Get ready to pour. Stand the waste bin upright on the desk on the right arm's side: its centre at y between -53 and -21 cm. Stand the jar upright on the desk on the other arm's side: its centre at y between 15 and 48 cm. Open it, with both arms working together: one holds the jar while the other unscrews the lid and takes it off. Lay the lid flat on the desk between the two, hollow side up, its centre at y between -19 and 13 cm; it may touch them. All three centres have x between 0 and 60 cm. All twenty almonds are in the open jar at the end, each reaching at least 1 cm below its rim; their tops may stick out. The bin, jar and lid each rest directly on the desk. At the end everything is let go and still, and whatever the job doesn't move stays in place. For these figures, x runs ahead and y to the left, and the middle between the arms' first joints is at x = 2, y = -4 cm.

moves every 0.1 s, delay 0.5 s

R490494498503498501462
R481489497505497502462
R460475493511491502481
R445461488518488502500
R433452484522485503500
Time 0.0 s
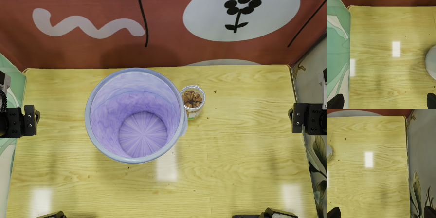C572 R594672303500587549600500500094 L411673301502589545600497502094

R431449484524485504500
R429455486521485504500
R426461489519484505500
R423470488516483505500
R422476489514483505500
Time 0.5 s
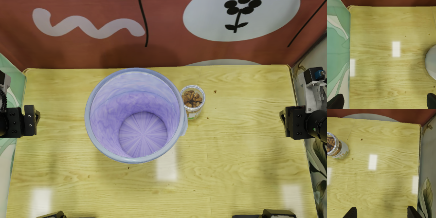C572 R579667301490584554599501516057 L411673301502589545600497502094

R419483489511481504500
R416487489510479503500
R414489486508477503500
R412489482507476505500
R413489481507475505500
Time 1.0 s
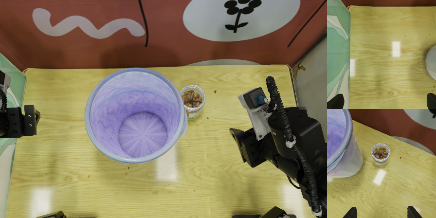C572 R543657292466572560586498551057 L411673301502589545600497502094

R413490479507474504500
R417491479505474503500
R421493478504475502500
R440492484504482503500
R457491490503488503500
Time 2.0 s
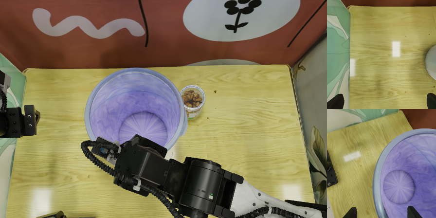C572 R477662277439572534539490592057 L411673301502589545600497502094

R495494496501497502500
R495494497501497502500
R496495498
R497498500
R498500500
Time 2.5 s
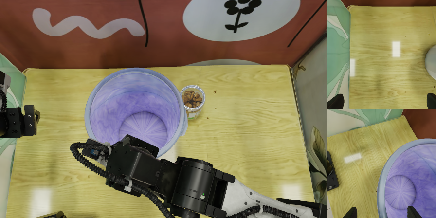C572 R474660277438571533537489592057 L411673301502589545600497502094

R498500501
hold
hold
hold
hold
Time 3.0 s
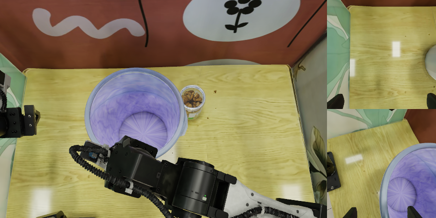C572 R473659276436570532534489593057 L411673301502589545600497502094

hold
R491505506500500502500
R482511511500499503500
R477529515
R477547517500500499500
R488554514498502495500
R498548509498502494500
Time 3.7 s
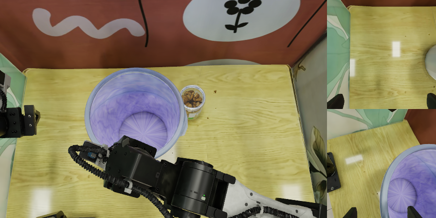C572 R472659276435569532534489593057 L411673301502589545600497502094

R501527506499502497500
R503513505
R503500505
R504500505
R505501504
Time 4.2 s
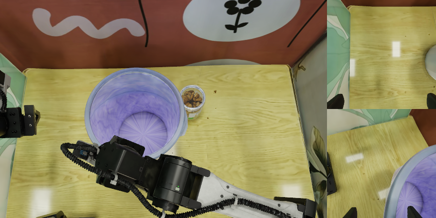C572 R465673279437571530533489594057 L411673301502589545600497502094

R506502504
R506502504
R505500503
R504497501
R503495499
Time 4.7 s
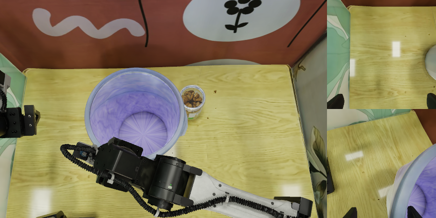C572 R465678279437572530532489594057 L411673301502589545600497502094

R502495499
R502495499
R502496499
R502497499
R501498499
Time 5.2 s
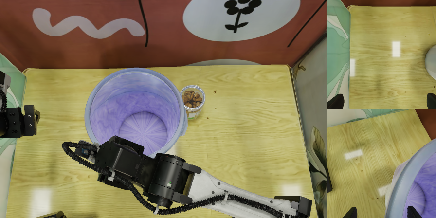C572 R465679280439573530533489594057 L411673301502589545600497502094

hold
hold
hold
hold
hold
hold
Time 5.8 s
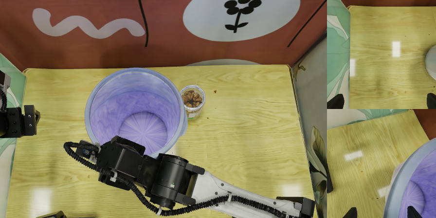C572 R466678280438572530533489594057 L411673301502589545600497502094

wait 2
R500502500499500499460
R500502500499500499460
R500502500500500499464
R500502499500500499483
R500501499500499499484
R500501500500499499484
R500501500500499499484
hold
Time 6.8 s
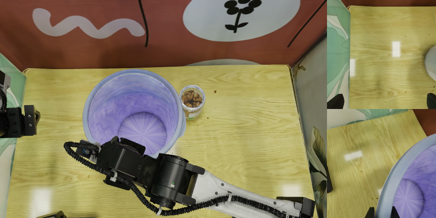C572 R466678280438572531534490593017 L411673301502589545600497502094

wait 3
R506494503501502499490
R512487506502504500490
R520465512505507504490
R525443519507511509490
R530420524510513515490
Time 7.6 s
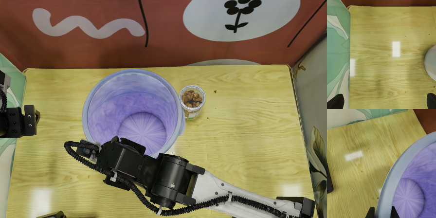C572 R466678280438573530534490593017 L411673301502589545600497502094

R533402528513515520490
R535394529516516523490
R539391529516517523490
R548402535516520522490 L508500506503501500500
R556415541515523520490 L516500511507501501500
